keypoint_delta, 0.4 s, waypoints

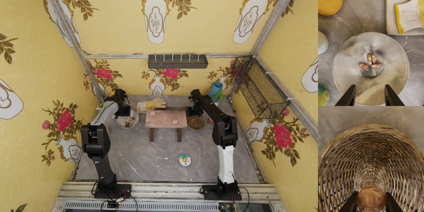R 238 825 587, -5 97 25, 98 0 19, 37. L -255 765 555, 1 94 33, 100 0 -1, 40. Camera 890, -2 77 63, 100 2 0

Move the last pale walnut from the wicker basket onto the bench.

R468345364488488526477490532 L500500500504500500495500500
